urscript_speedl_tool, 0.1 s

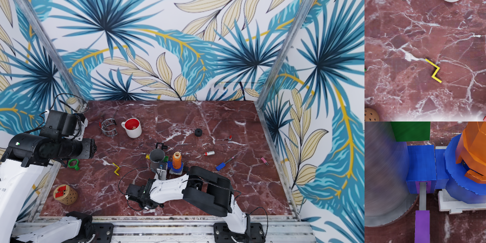R -77 851 326, 15 68 72, 98 0 -21, 10. L -338 593 339, -1 87 49, 100 0 1, 52. Camera 883, 1 78 62, 100 -1 0

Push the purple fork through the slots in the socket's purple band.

speedl(in_tool([0.014, 0.002, 0.013, 0.00, 0.00, 0.00]), a=5) # right
rq_move(255) # right
speedl(in_tool([0.000, 0.000, 0.000, 0.00, 0.00, 0.00]), a=5) # left
rq_move(115) # left
